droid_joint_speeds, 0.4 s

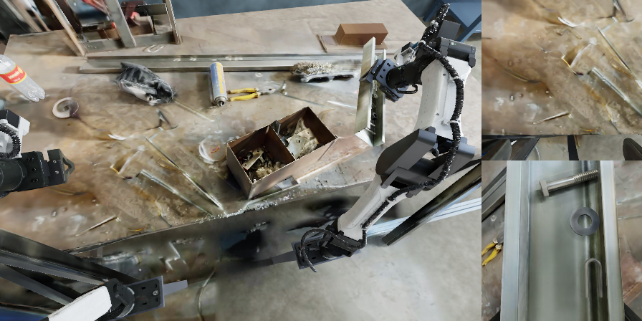R joints -36 114 123 -70 -19 11, 416 -541 248, 56 -1 -83, -55 -75 -36, 72. L joints 11 78 97 -82 6 10, 286 350 297, 48 -1 -88, -1 -100 1, 94. Camera 4 7 751, 43 -14 -89, -23 -97 4

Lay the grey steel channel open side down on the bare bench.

[0.43, -0.08, 0.00, -0.02, -0.25, 0.17, 0.67, -0.24, 0.11, -0.20, 0.58, 0.46, -0.14, 0.00]
